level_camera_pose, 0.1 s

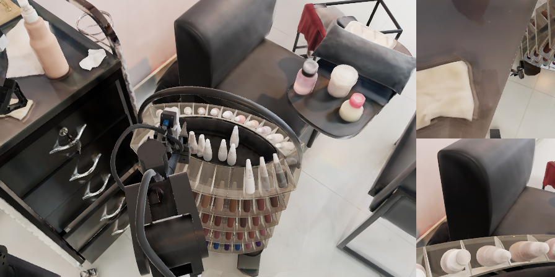R -79 733 508, 18 17 97, 98 1 -19, 34. L -396 526 435, 15 89 43, 95 0 -33, 92. Camera 1522, 0 84 54, 100 0 0
R480683377518517597598501481034 L401631359515589543595500467092

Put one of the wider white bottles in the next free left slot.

R480684381518515597598499482034
